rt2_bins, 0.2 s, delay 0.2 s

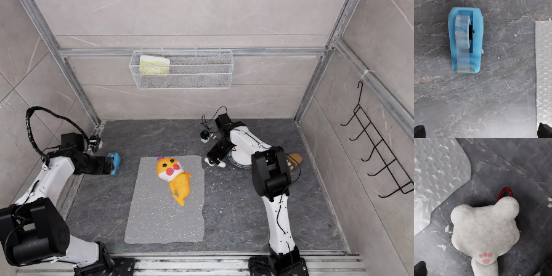R 456 -102 66, 18 27 -95, 82 -57 -1, 93. L 342 382 141, 42 0 -91, 1 -100 1, 92. Camera -125 -56 881, 65 0 -76, 0 -100 0

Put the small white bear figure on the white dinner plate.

0 129 130 119 129 128 128 1 128 128 128 128 128 128 3
